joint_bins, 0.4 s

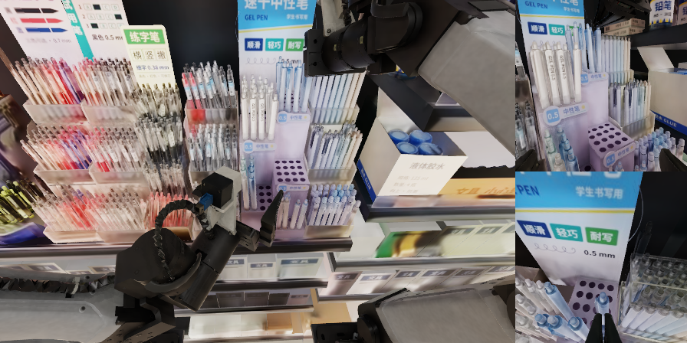R joints 17 75 91 -41 6 4, 380 -131 392, 89 16 -43, 18 -98 -1, 4. L joints -73 60 10 65 -39 11, 189 -12 250, 83 -52 20, -53 -85 -2, 93. Camera -84 -1 544, 72 -5 -69, -4 -100 2

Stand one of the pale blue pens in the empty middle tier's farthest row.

129 138 156 109 129 127 0 128 128 128 127 128 128 255
